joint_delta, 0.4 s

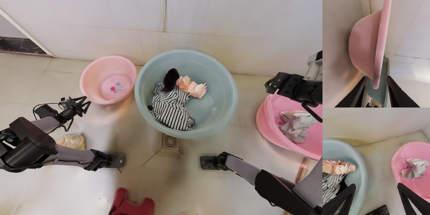R joints -22 77 108 -81 1 0, 276 -433 375, 59 -24 -77, -38 -92 0, 91. L joints 49 102 46 3 78 -40, 335 459 121, 81 -55 -19, 19 -5 98, 46. Camera 56 -3 728, 37 2 -93, 2 -100 -1

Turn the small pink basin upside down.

R500500500500500500501 L480510461710499362455
